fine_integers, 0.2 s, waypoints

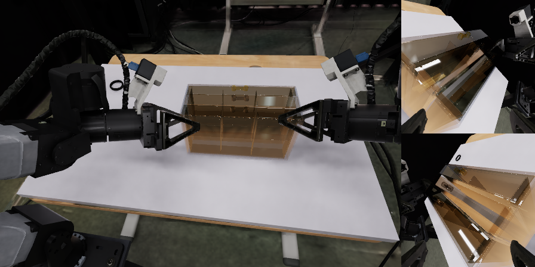R 270 -91 156, 33 85 -42, 56 -53 -63, 93. L 247 117 152, 41 -85 -33, -65 -53 55, 93. Camera -19 17 483, 58 16 -80, 16 -98 -8
26953,-9115,15576,-20334,-4429,-7431,9320,24716,11717,15245,19653,-4973,9235,9320

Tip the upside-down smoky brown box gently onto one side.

24941,-7082,17487,-18982,-5532,-7133,9320,23370,10009,17166,18459,-6085,9392,9320
